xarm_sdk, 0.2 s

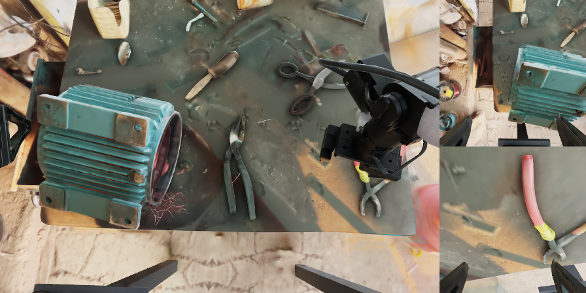R 295 -181 60, -14 3 -99, -29 -96 1, 91. L 278 354 306, 46 1 -89, -1 -100 -2, 92. Camera 155 52 658, 28 3 -96, 2 -100 -2
right.set_servo_cartesian([295.0, -181.3, 60.4, 179.5, 8.0, -16.8])
right.set_gripper_position(842)
left.set_servo_cartesian([278.5, 354.4, 305.7, -179.0, -27.5, -0.8])
left.set_gripper_position(850)

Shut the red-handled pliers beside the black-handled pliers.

right.set_servo_cartesian([290.5, -215.1, 62.2, 180.6, 9.1, -19.6])
right.set_gripper_position(847)
left.set_servo_cartesian([278.6, 354.4, 305.8, -179.0, -27.5, -0.8])
